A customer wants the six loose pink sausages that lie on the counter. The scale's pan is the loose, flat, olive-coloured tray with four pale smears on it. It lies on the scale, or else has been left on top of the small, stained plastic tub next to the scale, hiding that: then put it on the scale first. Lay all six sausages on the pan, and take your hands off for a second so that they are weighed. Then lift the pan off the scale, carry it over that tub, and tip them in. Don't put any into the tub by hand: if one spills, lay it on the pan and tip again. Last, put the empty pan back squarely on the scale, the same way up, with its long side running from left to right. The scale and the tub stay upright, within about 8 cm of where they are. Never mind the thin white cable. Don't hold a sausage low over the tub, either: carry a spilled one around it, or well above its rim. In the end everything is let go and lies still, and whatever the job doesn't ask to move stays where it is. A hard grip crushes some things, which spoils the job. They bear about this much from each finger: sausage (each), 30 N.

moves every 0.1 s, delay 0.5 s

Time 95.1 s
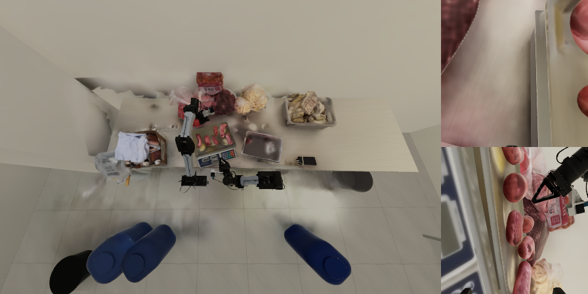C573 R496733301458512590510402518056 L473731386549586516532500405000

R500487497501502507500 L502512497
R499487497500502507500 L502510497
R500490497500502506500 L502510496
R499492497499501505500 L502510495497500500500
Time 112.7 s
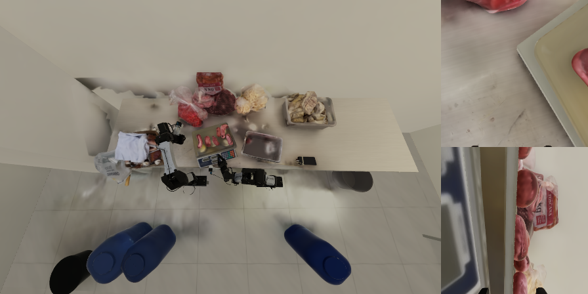C573 R492739313464501593506400504033 L423716340514590542596497474047

R498502502 L505489501506499500500
L504489501505500500500
L504490501505500500500
L503494502503501500500
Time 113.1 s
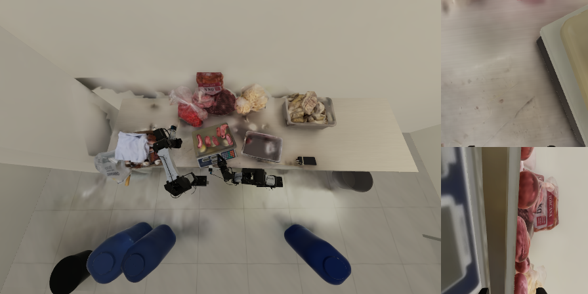C573 R492739313464501593506400504033 L418715334507589544599499486049

L503497503
L502499502
L502499502
hold
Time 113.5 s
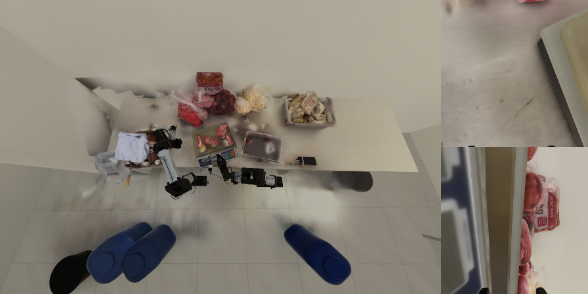C573 R491740313464502593505400504033 L418713334506588546599500488049

hold
hold
hold
R500499504
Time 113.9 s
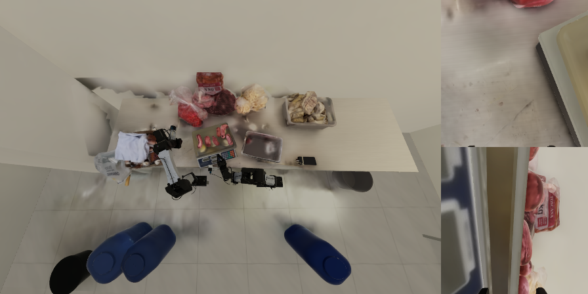C573 R491740313464502593504400504033 L419712334506587548599500487049

R499498507
R498498512
R498498515500499500500
R499499517
R499500517
R499500517
R499500517
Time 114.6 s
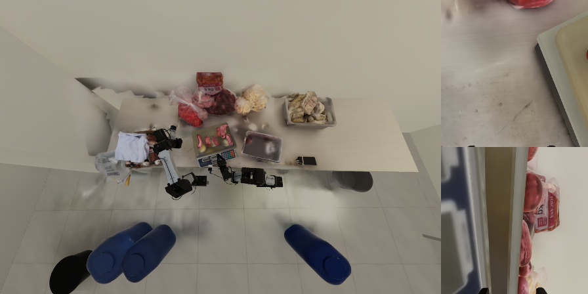C573 R491740315464502593505400504033 L419712334507587548599500487049

R500500522
R502500526500501500500
R504500525
R505500522500504500500
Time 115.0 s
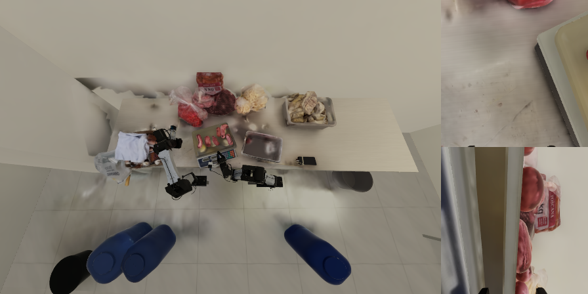C573 R491739319464502593505400504033 L420712334507587548599500487049

R507500519500504500467
R507501518500504500467
R507497517500504501487
R508501516500504499492
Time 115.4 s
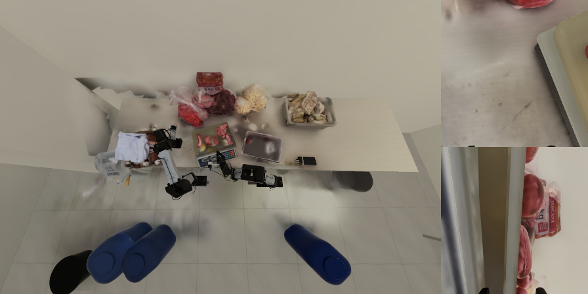C573 R490739320461502592505400504033 L420712334507587548599500487049

R508501515500504499492
R507501513500504498492
R507501511500504498492
R507501510500505498492
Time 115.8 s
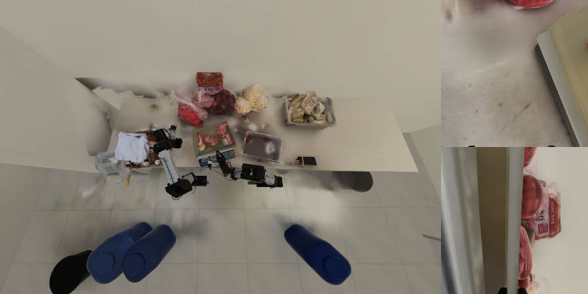C573 R489739322461501592506400504009 L419712334507587548599500487049

R507501509500504498492
R507502508500504498492
R507502507500504498492
R508502507500504498492
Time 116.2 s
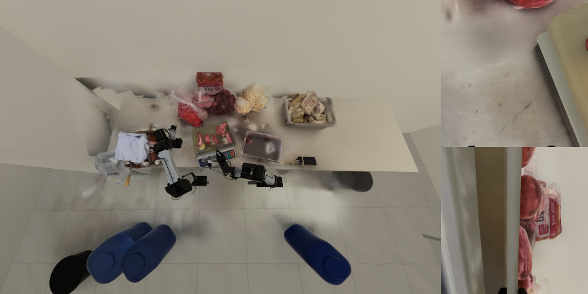C573 R489739323460501592506400504009 L419712335507587548599500487049

R507502507500504498492
R507502507500504498492
R508502507500504498492
R508502507500504498492
R507502507500504498492
R507502507500504498492
R507502507500504498492
R507501505499504497492
R506500502498503496492
R507497498498503496492
R508495495497503496492
R510493489498503497492
R512490484499503498492
R515491476499503498492
R517492469500504498492
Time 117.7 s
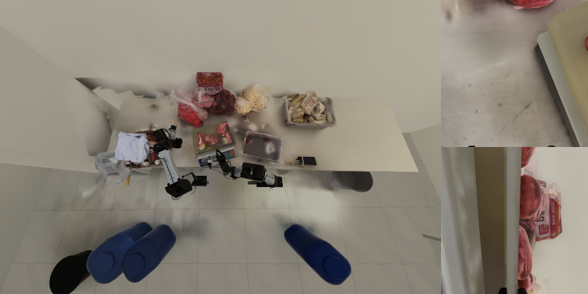C573 R489739324460502592506400505009 L419712335507587548599500487050

R519493465500504499492
R518493460501504499492
R517492458501503499492
R515491457
